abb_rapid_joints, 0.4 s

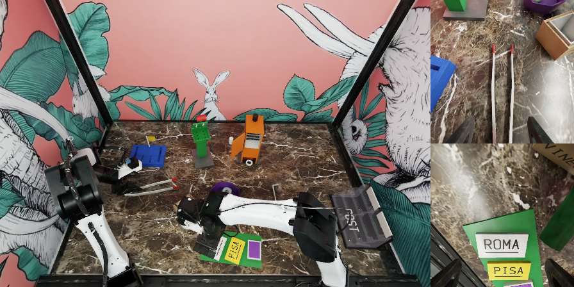R joints 68 118 91 -62 0 1, 140 63 64, 1 1 -100, 92 -39 0, 93. L joints 28 120 81 -65 46 107, 353 352 70, 17 -71 -68, -97 -26 3, 59. Camera -129 65 887, 64 -1 -77, 0 -100 2
T_ROB_R: MoveAbsJ [68.1,117.9,90.8,-61.8,0.3,1.2], vmax, fine, tool0;
T_ROB_R: g_MoveTo 93.3;
T_ROB_L: MoveAbsJ [28.1,119.9,81.4,-65.2,45.5,107.0], vmax, fine, tool0;
T_ROB_L: g_MoveTo 58.9;

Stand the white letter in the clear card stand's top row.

T_ROB_R: MoveAbsJ [68.0,119.9,87.6,-56.8,0.2,1.2], vmax, fine, tool0;
T_ROB_R: g_MoveTo 94.2;
T_ROB_L: g_MoveTo 59.9;
